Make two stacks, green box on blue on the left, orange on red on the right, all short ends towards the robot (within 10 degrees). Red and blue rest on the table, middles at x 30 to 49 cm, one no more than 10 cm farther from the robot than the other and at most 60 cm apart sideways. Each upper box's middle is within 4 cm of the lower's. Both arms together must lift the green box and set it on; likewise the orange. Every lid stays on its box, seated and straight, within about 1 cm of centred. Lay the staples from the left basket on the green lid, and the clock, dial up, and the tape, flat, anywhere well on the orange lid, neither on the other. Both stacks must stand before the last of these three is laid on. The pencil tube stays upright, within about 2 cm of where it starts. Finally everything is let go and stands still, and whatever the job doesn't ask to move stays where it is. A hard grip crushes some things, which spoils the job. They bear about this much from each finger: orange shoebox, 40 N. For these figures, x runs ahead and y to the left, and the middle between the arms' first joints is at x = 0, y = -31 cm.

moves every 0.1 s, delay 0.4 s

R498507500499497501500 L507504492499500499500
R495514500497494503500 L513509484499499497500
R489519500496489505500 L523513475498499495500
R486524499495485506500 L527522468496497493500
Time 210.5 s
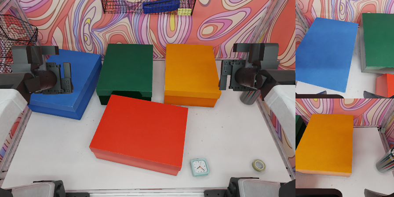C553 R574635371500566575600500500073 L420635365497566575600501503073

R483529499494483507500 L527527467494496492500
R481534497493481507500 L527529466493495492500
R480537497492480508500 L526529466494495492500
R481536496492481508500 L524529467494495492500
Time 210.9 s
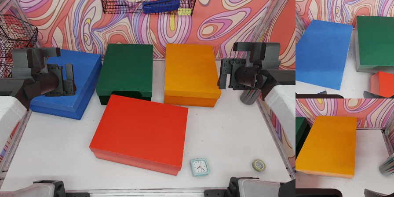C553 R571633372490563577599504509073 L428633359503563578600496500073

R480535496492481508495 L523529467494494492495
R479534495493480508495 L524529467493494492495
R480533495493481508500 L522529468493494493500
R480534494493481509489 L521529469494493493489
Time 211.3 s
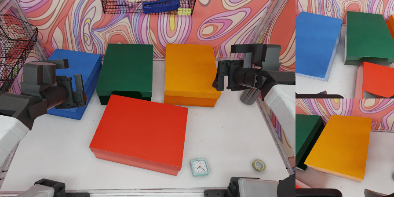C553 R567637373475563574597510524073 L438636351508563578599488499073

R480534495494480509488 L520530469495493493488
R481533494494482508500 L517529471495493494500
R481531494495481509488 L516529471495492494488
R481528495495480509482 L518529471495492494483
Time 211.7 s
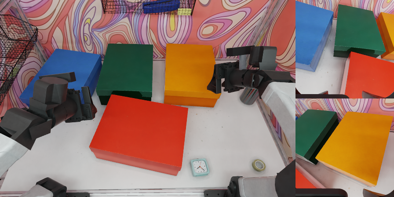C553 R561641373458561567590518540059 L448639341515562577598479498060

R483525496496482508500 L514528475495492495495
R481523496497482508490 L513528476496492495489
R479517497498481509483 L514528475497492494483
R481515498499483508500 L511527478497493495500
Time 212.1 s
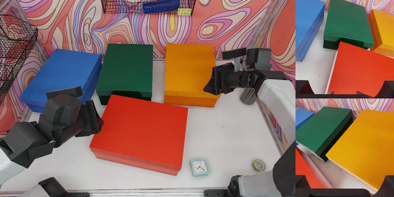C553 R556645374442558558580524555034 L458643331522561576595470496034

R480516498499482508492 L511527480497492495491
R478516497499481509484 L513528479498492496484
R478515497499482508500 L512529480498493497500
R477518495498481509500 L513530482499492496500
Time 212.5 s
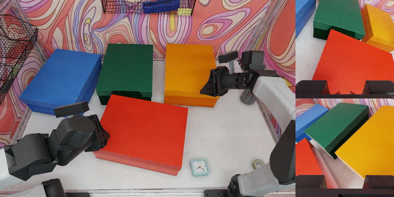C553 R551650374428553545566531568019 L467647321529559575591460497020

R477516495499482509495 L514529484500492495494
R479516497500483509500 L514528485500493495495
R483514496500487507505 L510523491501493496500
R485512496500489506500 L507520495501494497500
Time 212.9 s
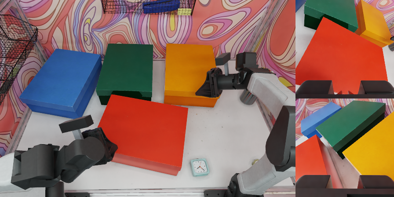C553 R546653374420549534554536576010 L474650314534557575588452497011

R487511496499490505500 L506519497501494498500
R488511496499491505500 L504521497501495500500
R490512496499493504500 L502522498501496501500
R491511496498494504500 L500521498501497501500
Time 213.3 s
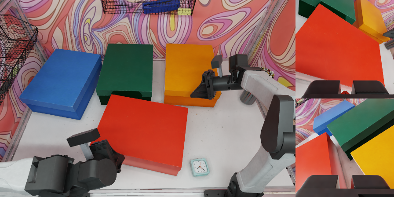C553 R542656373413543524542538583000 L481654308536555575584446499000

R492511495497494503500 L499521499501497502500
R492512495497494503500 L499521498501498502500
R492512496498494503500 L500521498501498503500
R492511497498495503500 L497520499501498504500
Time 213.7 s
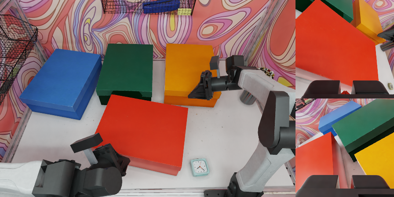C553 R540657373410539519535538585000 L484655307538553576581441500000

R493509497498496502500 L495519500501498505500
R494508497497497502500 L493518501501498504500
R495508497497498501500 L493518502501498505500
R496509496496498501500 L493518502501498505500
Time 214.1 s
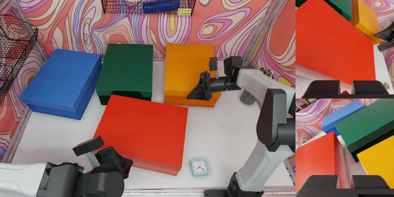C553 R539658373409538516531539587000 L487656305539552576579439501000

R496510496496498501500 L493518502501499505500
R496509496496498501500 L493518501501499506500
R496509496496498501500 L492518501502499506500
R496509496496498501500 L492518502501499506500
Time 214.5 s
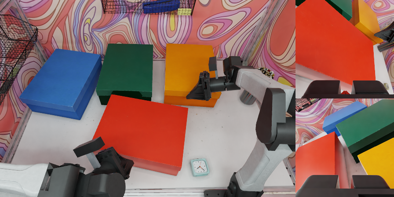C553 R539658373409537516530538587000 L487656305539551577579438502000

R496509497496498501500 L491518502501499506500
R496509497496498501500 L491518502501499506500
R496510497497498501500 L492519501501499506500
R496510497496498501500 L492519501501499506500
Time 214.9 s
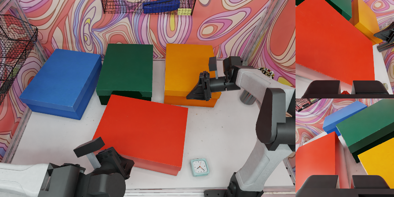C553 R539658373409537515530539587000 L487656305539551577578438501000

R496510496496498501500 L491518502501499506500
R496510496496498501500 L491518502501499506500
R496509496496498501500 L491519502501499506500
R496509496496498501500 L491518502501499506500
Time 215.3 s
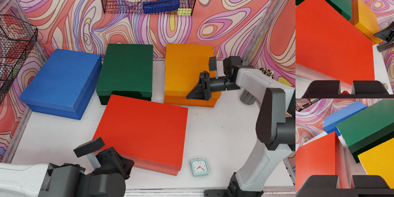C553 R539658373409538515530538587000 L487656305539551577578438501000

R496509497496499501500 L492518502501499506500
R496509497496499501500 L492518502501499506500
R496510497496499501500 L492518502501499506500
R496510497496498501500 L492517501501499506500
R496510496496498501500 L492518501501499506500
R495509497496499501500 L492518502501499506500
R496509496496499501500 L492518502501499506500
R496509496496499501500 L492517502501499506500
R496510496496499501500 L492517502501499506500
R496510496496499501500 L492517502501499506500
R494517491493498502500 L487527503502498509500
R491523487490497503500 L482536503503498512500
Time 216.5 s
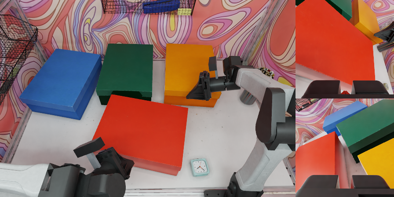C553 R539658373409537515530538588000 L487656305539551577578438501000

R491537483489497503500 L484544505501498511500
R492551479488498502500 L488545505500499508500
R494550477488498502500 L490538504500499506500
R494552476488499501500 L488543505500499508500
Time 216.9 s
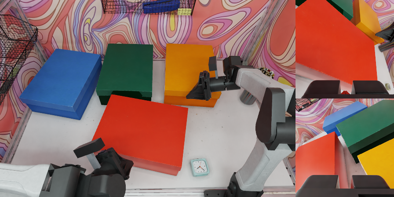C553 R538658373408537515529538588000 L485660306536552577581442501000

R494552478490499501500 L489548506499500506500
R494543478490499501500 L488542505499500507500
R494542476489499501500 L484544504499501509500
R494540478493499501500 L489543505499501507500
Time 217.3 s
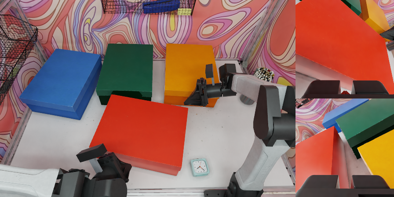C553 R537670371408536513528539587000 L485671307536552578581441502000

R493530474493499501500 L489536509499501508500
R492520467491498501500 L487527511499501509500
R489512467489497503500 L491514509500500506500
R487505470490497505500 L494509506500500505500
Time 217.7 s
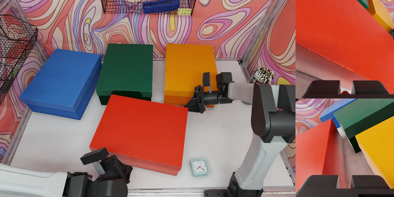C553 R537679370408536514528538588000 L485681309535552578580441503000

R486502470490496506500 L494507503498499503500
R485501466489495506500 L496501503497497499500
R488502463490495504500 L496495499492494494500
R488502458490494504500 L496489497487491489500
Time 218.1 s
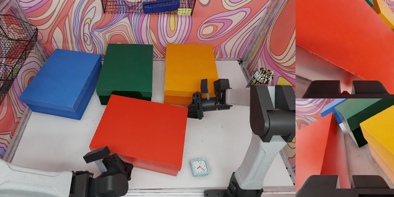C553 R535682365407535511526543587000 L484683312534552579581442503000

R489503455491494502500 L494488496483487486500
R491504455492494501500 L494488495481485483500
R491505453493494500500 L492489495479483483500
R492506452493494500500 L490490495478482484500
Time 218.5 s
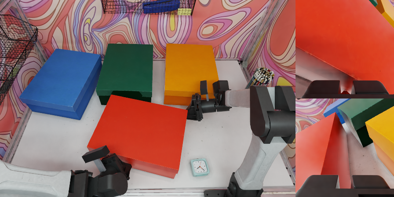C553 R534681361407535508524545586000 L481683310532556576581443509000

R492507450493494499500 L487491496477482486500
R493507449493495498500 L484493496477483487500
R493508447493495497500 L482494496477486489500
R493508447493495496500 L481495496477490491500
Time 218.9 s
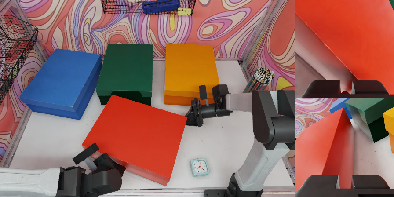C553 R532681351407536504521547586000 L475682308526570567571440536000

R492509447492495496500 L482495496479496493500
R492510448492496495500 L483495495480502494500
R492510449492497495500 L485496494483509495500
R493510450491497495500 L487496494485515495500
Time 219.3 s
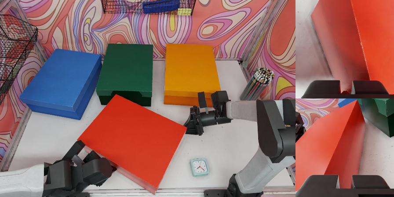C553 R531680341407537500518546587000 L467682308521580555559444559000

R493511451490498494500 L491495496490522493500
R493512452490498494500 L493493499495527492500
R494513454490499494500 L495492501500532490500
R494513455489499494500 L496491503504535489500
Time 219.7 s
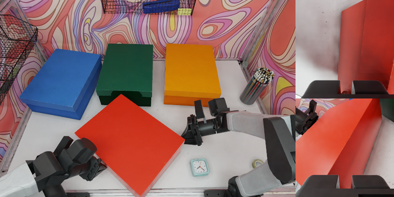C553 R528680329409540496516544588000 L458682309522589540552455572000

R495514457489500494500 L498490505509536489500
R496515459489500493500 L499490507513536488500
R497516461488501494500 L501490508516534488500
R498516462488501494500 L501491508518532488500
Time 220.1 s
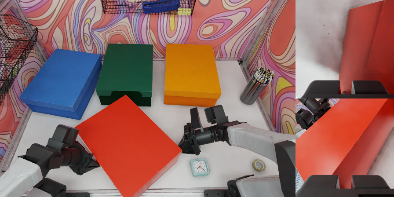C553 R524679320410543495515541590000 L452682311534590528561456566000

R499516465488501495500 L502490508519531489500
R499517467489501495500 L503490508519529489500
R501517472490501495500 L505490507516522490500
R502516474490501495500 L507490507515519490500
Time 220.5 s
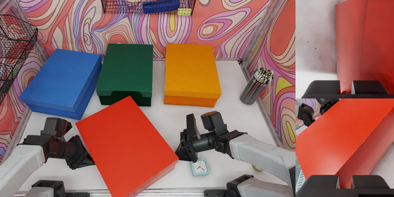C553 R521679313412546495516540590000 L449683313549584524575446539001

R502516475491500496500 L507490507515518490500
R502516476492500496500 L507490506513517490500
R502516475492500496500 L507490506514518490500
R502516476492501495500 L507490507516518489500
